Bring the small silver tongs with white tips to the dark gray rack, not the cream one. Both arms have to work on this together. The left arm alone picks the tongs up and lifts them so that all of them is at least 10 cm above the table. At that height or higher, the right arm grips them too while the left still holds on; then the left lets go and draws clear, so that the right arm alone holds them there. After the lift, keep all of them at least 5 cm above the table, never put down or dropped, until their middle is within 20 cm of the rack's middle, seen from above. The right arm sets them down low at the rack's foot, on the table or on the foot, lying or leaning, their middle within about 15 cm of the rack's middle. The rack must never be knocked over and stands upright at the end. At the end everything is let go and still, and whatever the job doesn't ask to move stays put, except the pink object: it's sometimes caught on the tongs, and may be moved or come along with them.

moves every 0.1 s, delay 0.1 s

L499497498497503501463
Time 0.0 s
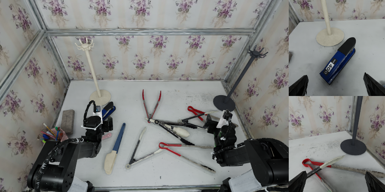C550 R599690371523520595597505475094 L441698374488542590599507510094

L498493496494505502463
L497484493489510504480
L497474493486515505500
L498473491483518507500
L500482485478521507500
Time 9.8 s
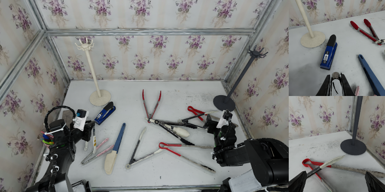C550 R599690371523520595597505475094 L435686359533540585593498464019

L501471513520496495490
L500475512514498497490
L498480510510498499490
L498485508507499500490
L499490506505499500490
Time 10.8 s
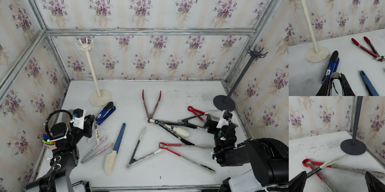C550 R599690371523520595597505475094 L436678362532521593595499468018

L498499501
hold
hold
hold
R496497500499498502483 L500492500
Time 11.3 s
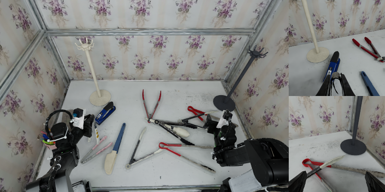C550 R599690371523520595597505475094 L435678363531521593595500469018

R492495500499497504483 L500485500
R481487501498493510491 L505474503498502498490
R471481503497490515500 L511467505497504496490
R461478504496486520500 L523476509491507490490
R458481503493484522500 L532489511486508485490
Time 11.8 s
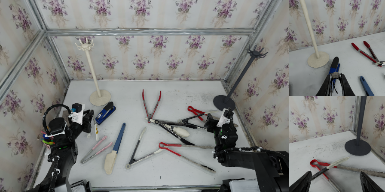C550 R593683371514520597597516483077 L438667365534519592594499465018

R457490501489483523500 L538502513481510482490
R455494500488483523500 L538509515479510480490
R454497500488482524500 L537508516479509480490
R453498500489482524500 L538505515480509480490
R454497500491483524500 L539500515481510480490
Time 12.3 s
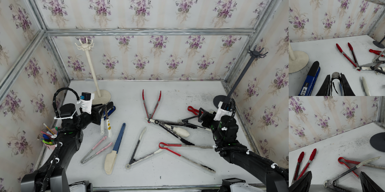C550 R580678372491529595592538497077 L452667372550527582586474457018

R453494500493483524500 L540498515482511480490
R452493502493483525500 L541498515482512479490
R453491503493483525500 L542499513482513479490
R453488503494482525500 L543498513482513479490
R453485502496482525500 L543495513483513479490
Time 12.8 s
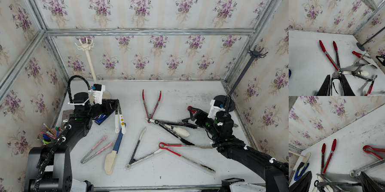C550 R563678372462532587575565509077 L469669380567530567569443456018

R452483503497482525500 L543492514484513479490
R451480503498483526500 L542490515484513479490
R451476504499483526500 L542490515484513479490
R453474504500483526500 L543490514484514479490
R453473504500483526500 L543491513484514478490
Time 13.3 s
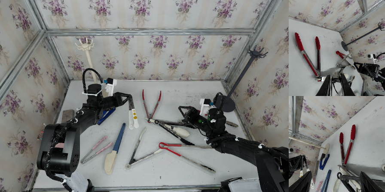C550 R548678373441527576554583513077 L483668388581525553550422462018

R454473503500483526500 L542491513484514478490
R455472502500483526500 L540490512485514479490
R459472501501484524500 L536489511487513481490
R467473501502487520500 L528488508490511485490
R472475500503489517500 L523488505492510487490
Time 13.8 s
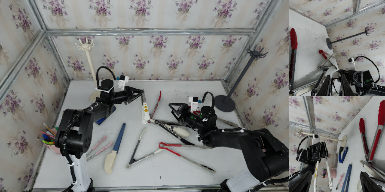C550 R532675375422511561524596513077 L500668396592512537522406475018

R476477500503491515500 L519490504493508489490
R479480500503492513500 L517492503494507491490
R482483500503493511500 L515496502494507492490
R485484500503494509500 L512497501495506494490
R487485500503495508500 L510498501496505495490
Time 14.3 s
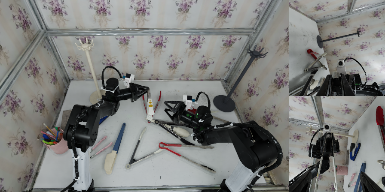C550 R526672375417501556510599513077 L505666398595504532511403480018

R487487499503495507500 L509498501497505496490
R487489499503495507500 L510498501497505496490
R486490499502495506500 L510500501497505496490
R488491500502496505500 L508501500497504497490
R491490499503496504500 L505502499498504498490
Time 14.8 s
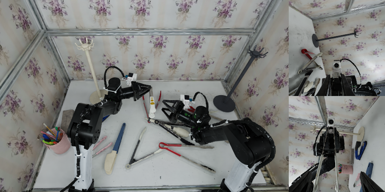C550 R523671375415496552502599512077 L509665400596500528504401484018

R494492500503497503500 L503501499499503499490
R495493500503498502500 L502501499
R495494500503498501500 L502502499
R496494500503499501500 L502503499
R496496500503499501500 L502503499
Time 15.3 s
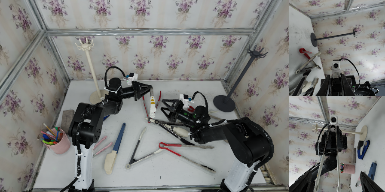C550 R522669375414493551500599513077 L509664400596499527503401485018

R497498499 L501502499
R498500500
hold
hold
hold
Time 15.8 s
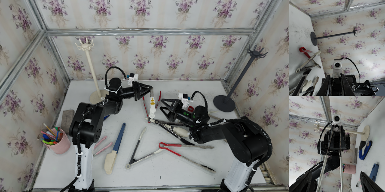C550 R521668375414492550499599516077 L509665399597499526503401485018

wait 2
R497500501499500500500
R493499503498500500500
R485496506496501500500
R478496510493501499500
R475498514490503499500
R476500517489504499500
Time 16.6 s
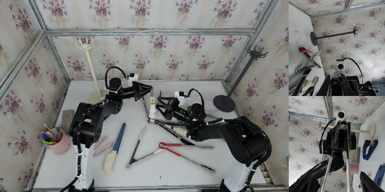C550 R514664376412490547498599516077 L509665399597499526503401485018

R483506516489505498500
R490510514489506498500
R497510510491505498460
R501510508493505498460
R502504506496504499460
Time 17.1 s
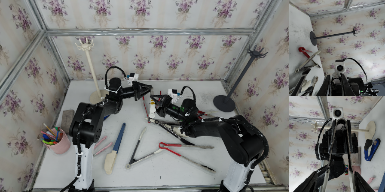C550 R508665379413496549500600508053 L509664399597499525502401485018

R502498505498503500460 L500503500
R502498505498503500460 L500503499
R502498505498503500460 L500503499
R503498505499503500490 L500503499
R503499504499503500490 L500503499
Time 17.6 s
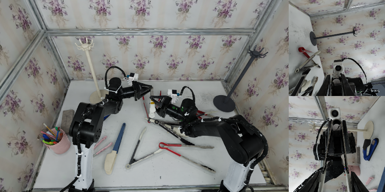C550 R508665379413497549500600507047 L509664399597499525502401485018

R503499504499503500490 L500502499500500500526
R503498504499503500490 L501502499500500500526
R503498503 L501502499500500500521
R501496498
R500494496503498501490
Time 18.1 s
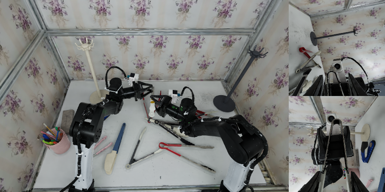C550 R508667381416500554501600503047 L510665399597499525503401484043

R500493496503498501490
R500494496503498501490 L491500499
R500494496503498501490 L484501497
R500494496503498501490 L472500493
R500496497 L460496491
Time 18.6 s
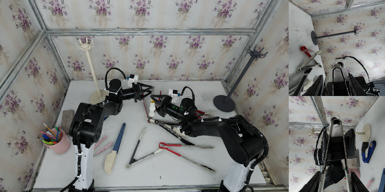C550 R508665381416498554501600504047 L507668398597500526504401487043

R499499497 L458489490
R504503500500499498490 L458480487504501499500
R509506503499500496490 L459474484506503499500
R511507505499500495490 L463474483506503499500
R522512512497501489490 L469477485505503499500
